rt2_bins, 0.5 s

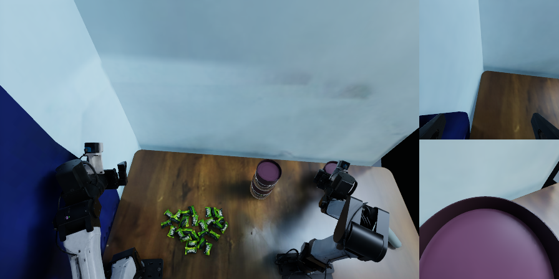R 324 -502 59, 74 -44 -50, -51 -86 0, 87. L 273 354 307, 85 0 -53, 1 -100 0, 93. Camera -92 46 959, 57 -2 -82, -4 -100 0

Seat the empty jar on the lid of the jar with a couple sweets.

0 124 150 167 134 140 161 129 128 128 128 128 128 128 0
